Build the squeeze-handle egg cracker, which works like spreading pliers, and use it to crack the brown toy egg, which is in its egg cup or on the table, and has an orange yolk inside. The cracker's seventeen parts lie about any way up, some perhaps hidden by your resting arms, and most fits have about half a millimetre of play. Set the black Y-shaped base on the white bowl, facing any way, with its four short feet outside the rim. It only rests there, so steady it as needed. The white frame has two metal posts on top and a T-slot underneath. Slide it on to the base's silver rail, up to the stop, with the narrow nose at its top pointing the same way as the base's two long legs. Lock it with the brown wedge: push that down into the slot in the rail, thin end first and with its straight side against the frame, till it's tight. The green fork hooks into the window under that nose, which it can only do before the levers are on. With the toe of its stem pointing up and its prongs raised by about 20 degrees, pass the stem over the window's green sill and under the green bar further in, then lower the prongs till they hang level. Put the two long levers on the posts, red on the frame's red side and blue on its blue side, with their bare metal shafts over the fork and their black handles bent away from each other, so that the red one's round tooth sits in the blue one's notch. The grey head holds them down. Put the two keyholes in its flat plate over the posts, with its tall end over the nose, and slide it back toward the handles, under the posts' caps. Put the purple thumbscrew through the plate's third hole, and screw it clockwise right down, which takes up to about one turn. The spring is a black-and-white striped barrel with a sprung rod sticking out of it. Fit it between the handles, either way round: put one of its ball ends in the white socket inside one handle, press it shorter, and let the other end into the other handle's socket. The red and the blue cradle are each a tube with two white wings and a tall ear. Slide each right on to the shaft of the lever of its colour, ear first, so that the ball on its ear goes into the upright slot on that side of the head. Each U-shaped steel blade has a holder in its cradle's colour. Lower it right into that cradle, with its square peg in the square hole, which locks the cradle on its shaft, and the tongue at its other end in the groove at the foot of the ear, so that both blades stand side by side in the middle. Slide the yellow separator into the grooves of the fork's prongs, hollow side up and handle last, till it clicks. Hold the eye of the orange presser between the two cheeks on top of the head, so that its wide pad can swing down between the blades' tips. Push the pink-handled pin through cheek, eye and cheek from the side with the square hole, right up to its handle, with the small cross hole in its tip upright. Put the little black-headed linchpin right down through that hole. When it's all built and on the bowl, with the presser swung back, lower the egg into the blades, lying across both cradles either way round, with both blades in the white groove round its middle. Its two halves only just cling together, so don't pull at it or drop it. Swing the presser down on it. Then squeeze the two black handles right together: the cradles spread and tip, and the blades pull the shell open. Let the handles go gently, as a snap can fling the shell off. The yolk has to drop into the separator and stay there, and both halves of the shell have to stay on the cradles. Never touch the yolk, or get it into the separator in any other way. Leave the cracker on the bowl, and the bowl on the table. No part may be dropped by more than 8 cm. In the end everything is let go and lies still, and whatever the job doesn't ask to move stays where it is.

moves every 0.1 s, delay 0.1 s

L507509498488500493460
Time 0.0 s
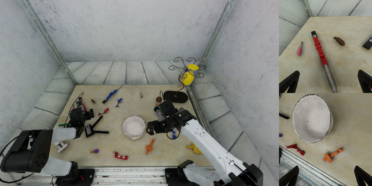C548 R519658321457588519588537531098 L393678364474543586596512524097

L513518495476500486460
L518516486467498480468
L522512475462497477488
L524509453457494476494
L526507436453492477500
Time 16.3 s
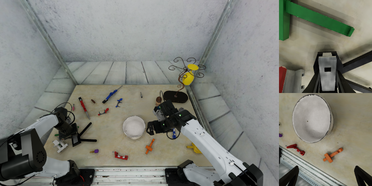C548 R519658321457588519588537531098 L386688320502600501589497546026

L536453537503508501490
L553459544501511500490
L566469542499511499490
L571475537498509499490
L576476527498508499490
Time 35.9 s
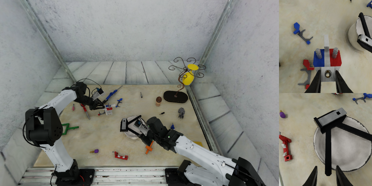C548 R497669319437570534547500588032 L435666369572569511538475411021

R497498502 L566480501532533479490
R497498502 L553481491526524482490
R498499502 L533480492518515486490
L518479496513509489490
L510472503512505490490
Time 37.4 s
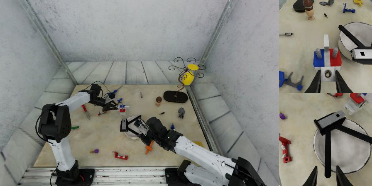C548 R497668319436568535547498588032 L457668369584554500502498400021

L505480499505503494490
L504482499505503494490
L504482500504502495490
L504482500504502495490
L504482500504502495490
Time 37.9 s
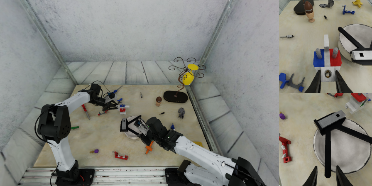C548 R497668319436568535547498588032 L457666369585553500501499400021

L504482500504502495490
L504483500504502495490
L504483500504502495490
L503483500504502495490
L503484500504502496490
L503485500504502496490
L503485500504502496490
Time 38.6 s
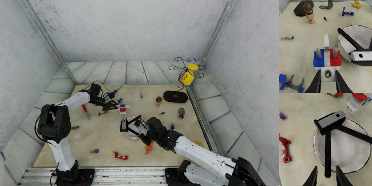C548 R497668319436568535547498588032 L458666368586551500500499400021

L503485500504501496490
R495508505 L502485501504501497490
R491514509500500499500 L502485501504501497490
R489518512500501498500 L502486500503501497490
R492510509 L502487500503501497490
R491503508 L502487500503501497490
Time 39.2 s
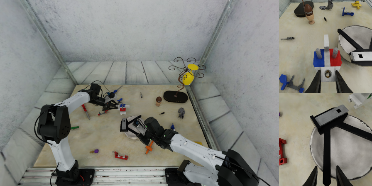C548 R495674321438571534547499588032 L458665368586551500500500400021

R490501507503500502500 L502487500503501497490
R490504507 L503487500503501497490
R491505506 L502487500503501497490
R493502505 L502488500503501497490
R493501504 L502490501502501497490
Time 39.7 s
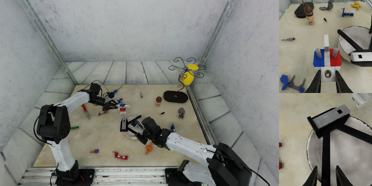C548 R492677323438571535547497588032 L458664368586551501500501400021

R492502504 L502492501502501497490
R492504504 L502492501502501498490
R494503504 L502492501502501498490
R495500503 L502492501502501498490
R497498502 L502492501502501498490
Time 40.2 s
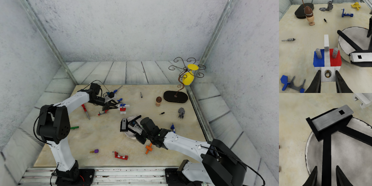C548 R490679324438570535547497588032 L458664368586550501500501400021

R497498502 L502492501502501498490
R498498501 L502492501502501498490
R498499501 L502493501502501498490
R498499501 L501493501
R498499501 L501494501
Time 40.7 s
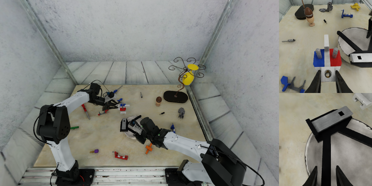C548 R490678324438570535547497588032 L458664368587549500500501400021

R498499501 L500495501
R498499501 L500496501
R498498501 L500496501
R499498501 L500496501
R499498501 L500496501
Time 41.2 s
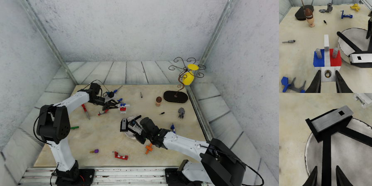C548 R490679324438570535547497588032 L458663368587549500499502400021

R499498501 L500496501
R499498501 L500497501
R499498501 L500497501
R499498501
R499498501
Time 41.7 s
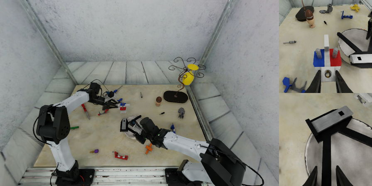C548 R490679324438570535547498588032 L459662369587549501499503400021

R499498501
R499498501
R499498501
R499498501
R499498501
R499498501
R499498501
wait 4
R500500500500500500468
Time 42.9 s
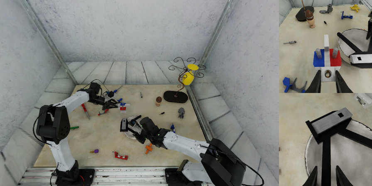C548 R489678325437569535547497588032 L459662369587549500499503400021

R500500500500500500468
R500500500500500500486
R500500500500500500486
R501500500500500500486
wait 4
L502501494
L504502489499500499490
L506503485
L506504485498500498490
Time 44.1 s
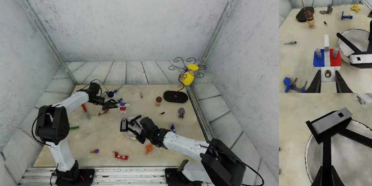C548 R489678325437569535547498588015 L458661368588548501499504400021

L505505488
L506506488
L506506487
L506505487
L506505489
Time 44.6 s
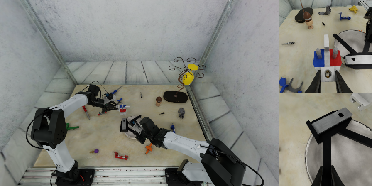C548 R489678325437569535547498588015 L459662364588547502500504400021

L505505492
L504506493
L504506494
L504506494
L504506494
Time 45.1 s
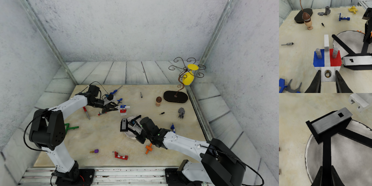C548 R489678325437569535547498588015 L459661363588547502500504400021

L504506494
L503506494
L503505496
L501503498
L501502499
L501502499
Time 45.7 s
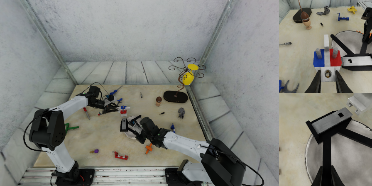C548 R489678325437569535547498588015 L460662362588547501500503400021

L501502499
L501502499
L501502499
L501502499
L501502499
L501502499
L500502499
L499502499
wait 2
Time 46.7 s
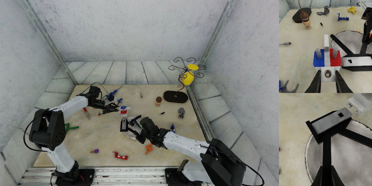C548 R490678325437569535547498588015 L460663361588547501500502400021

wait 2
L501501497499500499490
L503501495
L503500496
L502497498
L501496501
L501497501
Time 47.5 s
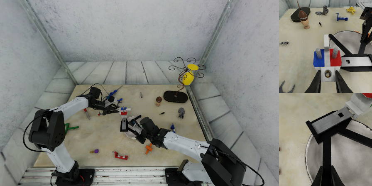C548 R490678325437569535547498588015 L461664360589547500500501400021

L501497501
L500498501
L500498500
L501498500
L500498500
L500498500
L500498500
L500498500
L500498500
L500498500
L500498500
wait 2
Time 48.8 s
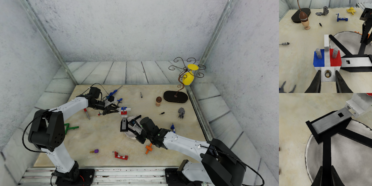C548 R490678325437569535547498588015 L461663360589546500500501400021

hold
hold
L501501499
L501501498
L500501498
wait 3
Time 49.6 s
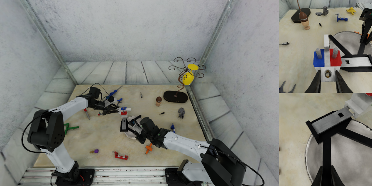C548 R490678325437569535547498588015 L461663359589546500500501400021

L501500498
L501500497
L501500494
L501500493
L501500494
L501500494
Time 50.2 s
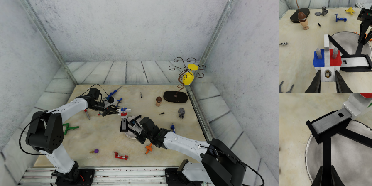C548 R490678325437569535547498588015 L461663358589546500500501400021

L501500493
L501500490
L501500490
L501500494
L501500498
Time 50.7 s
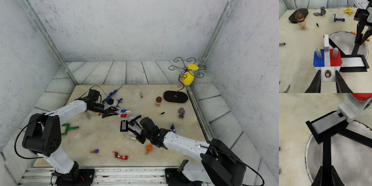C548 R490678325437569535547497588015 L461663354589546500500501400021

hold
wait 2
L501500501500500500514
L501500501500500500511
L501500501500500500509
L499502501
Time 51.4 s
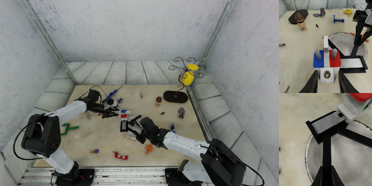C548 R490678325437569535547498588015 L461662354589545500499502400032

L498503501
L498504501
L498504501
L498504501
L498504501
L498504501
L498504501
L498504501
L498504501
L498504501
L498504501
L498504502
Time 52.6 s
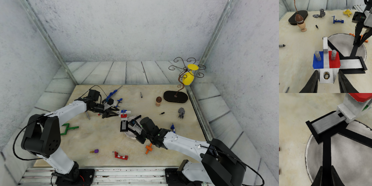C548 R490678325437569535547498588015 L462662354590545500499501400031

L499503502
L499503502
L499503502
L499503502
L499503502
L499503502
L499503502
L499503502
L499503502
L500502502
L500502501
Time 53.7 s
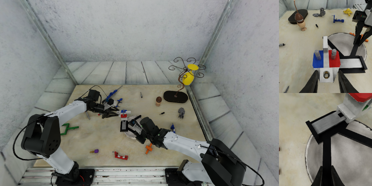C548 R490678325437569535547498588015 L461662354589545500499501400031

hold
L488496501
L477490500
L472482502500501501468
L471477504500501500468
L488482513499502500489
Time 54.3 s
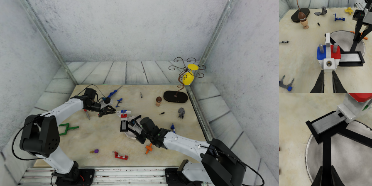C548 R490678325437569535547498588015 L455658355588547502501503400005

L502492521497503500500
L517516532496502501500
L525534539496501501500
L528550534497501502500
L526556532
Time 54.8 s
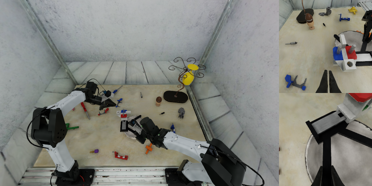C548 R490678325437569535547498588015 L457659367588548500499503400000

L519546517
L515535505502498500500
L509520498
L505511500
L503501504503499499500
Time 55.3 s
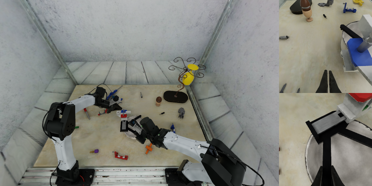C548 R490678325437569535547498588015 L463675370587550499499500400000

L502500503
hold
hold
L501502498
L501501498
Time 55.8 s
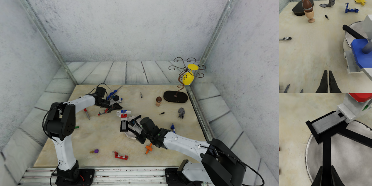C548 R490678325437569535547498588015 L464675371587549501500503400000

hold
hold
hold
L502499495
L503499491
L503498489
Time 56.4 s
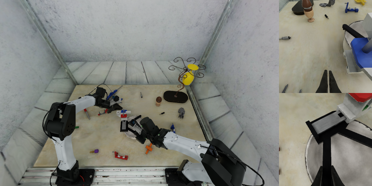C548 R490678325437569535547498588015 L464676370587549500500501400000

L503494491
L502492496
L501493496
L501495494
L501496493
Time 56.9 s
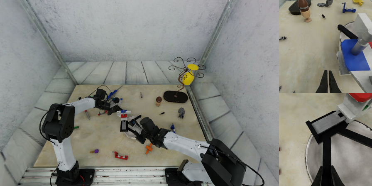C548 R490678325437569535547498588015 L465676366587549500500501400000

L501495496
L501495500
L500495501
L500496501
L500496500
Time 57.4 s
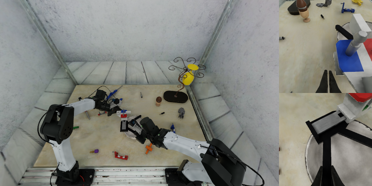C548 R490678325437569535547498588015 L465676365587549500500501400000

L500496500
L500496500
L500496500
L500496500
L500496500
L500497500
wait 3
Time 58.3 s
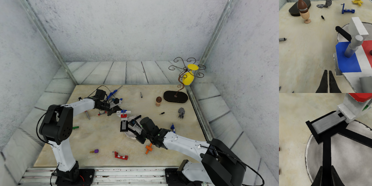C548 R490678325437569535547498588015 L465675365587549501500503400000

L500501494
L500501489
L500500485
L501498485
L502498484
L503500483
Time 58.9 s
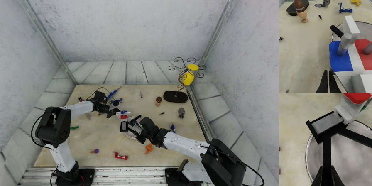C548 R490678324437569535547498588015 L465675360587550501500503400000

L502501484
L502501485
L501501485
L501500485
L501500485
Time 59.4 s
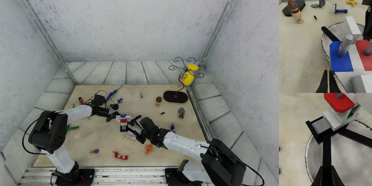C548 R490678324437569535547498588015 L465675353587549501500503400000

L501501488
L502501490
L501501494
L501502494
L501502494
